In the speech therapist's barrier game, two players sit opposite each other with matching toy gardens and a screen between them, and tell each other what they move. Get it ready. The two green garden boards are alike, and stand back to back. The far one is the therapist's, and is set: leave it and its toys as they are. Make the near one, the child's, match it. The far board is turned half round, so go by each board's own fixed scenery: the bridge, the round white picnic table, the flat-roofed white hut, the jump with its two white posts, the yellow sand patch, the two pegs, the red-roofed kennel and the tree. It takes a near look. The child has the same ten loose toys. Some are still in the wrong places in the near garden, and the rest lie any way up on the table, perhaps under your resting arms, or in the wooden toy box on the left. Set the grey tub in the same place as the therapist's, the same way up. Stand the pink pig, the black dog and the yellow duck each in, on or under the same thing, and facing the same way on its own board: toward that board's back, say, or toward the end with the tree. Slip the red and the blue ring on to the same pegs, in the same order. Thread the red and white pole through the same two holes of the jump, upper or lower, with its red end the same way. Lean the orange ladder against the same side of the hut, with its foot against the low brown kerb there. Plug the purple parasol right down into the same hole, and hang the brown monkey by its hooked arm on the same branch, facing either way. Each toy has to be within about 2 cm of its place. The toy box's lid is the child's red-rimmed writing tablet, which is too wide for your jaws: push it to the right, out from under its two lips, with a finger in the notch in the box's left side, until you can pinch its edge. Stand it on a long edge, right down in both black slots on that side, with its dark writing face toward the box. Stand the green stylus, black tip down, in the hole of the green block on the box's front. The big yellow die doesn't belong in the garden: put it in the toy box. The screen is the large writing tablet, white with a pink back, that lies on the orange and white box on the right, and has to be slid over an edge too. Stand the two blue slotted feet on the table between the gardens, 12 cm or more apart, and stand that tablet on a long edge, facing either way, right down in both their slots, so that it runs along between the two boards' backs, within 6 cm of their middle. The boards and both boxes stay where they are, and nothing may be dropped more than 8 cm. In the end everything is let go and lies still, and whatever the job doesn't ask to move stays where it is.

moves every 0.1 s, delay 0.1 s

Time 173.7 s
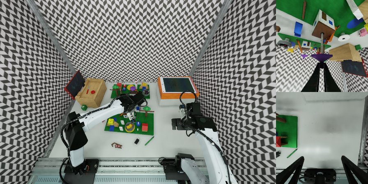C549 R561659316501594535600499500090 L472656351475579555409501458008

hold
L500499501
L499499501
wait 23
L501503500499500501492
L501506501
L501509501498500502492
L500514500497500503492
